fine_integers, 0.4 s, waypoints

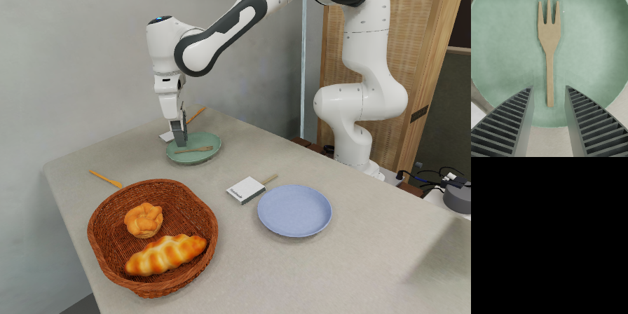R 414 -374 49, 4 -4 -100, 59 81 -1, 35. Camera 745 412 514, -47 -69 -56, -78 62 -11
41395,-37367,4872,9546,29403,-404,3514

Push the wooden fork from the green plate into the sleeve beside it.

41378,-37227,2929,9437,29406,-362,3578
